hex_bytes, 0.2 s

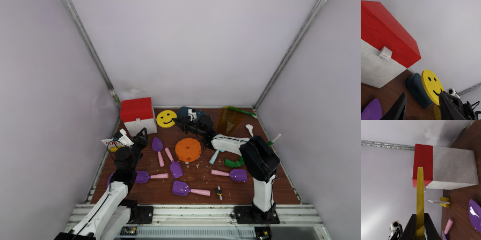R -33 585 484, -88 5 47, 9 99 7, 7. L -205 561 387, 12 1 99, 61 -79 -7, 47. Camera 800, -1 77 64, 100 1 0

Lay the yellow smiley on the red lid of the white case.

7F87EB80680580B819FFF78588683677D73558B7D3
